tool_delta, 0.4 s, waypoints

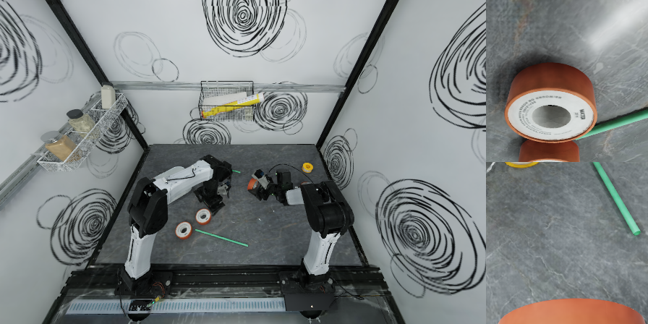R 65 742 462, -76 47 45, 51 0 86, 71. L -149 711 330, -22 95 -21, 70 0 -72, 89. Camera 802, 1 77 64, 100 -1 0

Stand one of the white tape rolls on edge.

R499499528504512498459 L500500500500500500501
